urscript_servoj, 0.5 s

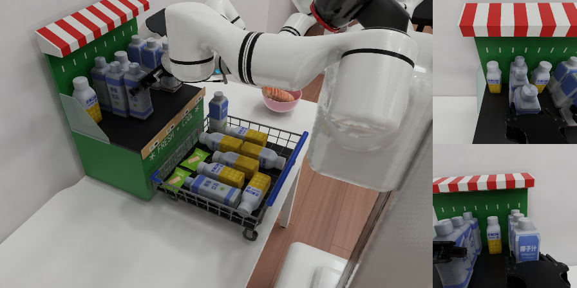R joints 52 93 -159 -94 -20 75 -248, 539 -143 268, 95 -1 -31, -1 -100 0, 48. L joints -87 -96 143 77 -36 -76 -91, 535 16 294, 74 0 -67, 0 -100 -1, 46. Camera 6 646 783, 33 -68 -65, -90 -44 0
servoj([0.9036, 1.6166, -2.7665, -1.6474, -0.3545, 1.3120, -4.3337]) # right
rq_move(56) # right
servoj([-1.5148, -1.6733, 2.4998, 1.3411, -0.6298, -1.3199, -1.5904]) # left
rq_move(65) # left

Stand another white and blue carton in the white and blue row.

servoj([0.8745, 1.6360, -2.7385, -1.6252, -0.3898, 1.2822, -4.3598]) # right
rq_move(227) # right
servoj([-1.5108, -1.6773, 2.5030, 1.3365, -0.6270, -1.3153, -1.5904]) # left
rq_move(246) # left
